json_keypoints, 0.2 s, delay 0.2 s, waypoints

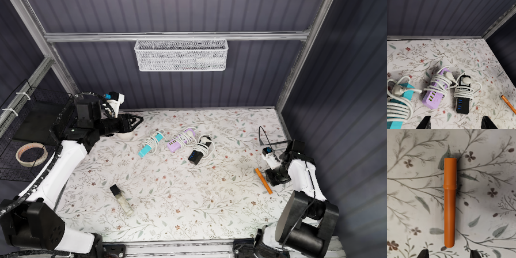R 255 -391 92, 25 6 -97, 32 -95 3, 36. L 417 158 303, 62 -66 -43, -43 -74 51, 45. Camera -114 -52 904, 62 -1 -78, -3 -100 0
{"right": {"points": [224.7, -398.3, 208.1, 246.1, -365.0, 91.4, 263.7, -417.9, 92.9]}, "left": {"points": [342.7, 236.7, 355.3, 402.4, 133.6, 319.8, 430.7, 182.0, 286.7]}}

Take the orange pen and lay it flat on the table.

{"right": {"points": [217.6, -396.4, 212.4, 236.3, -360.2, 96.2, 254.3, -412.7, 96.0]}, "left": {"points": [343.3, 236.2, 357.0, 402.7, 133.4, 320.0, 430.7, 182.2, 286.9]}}
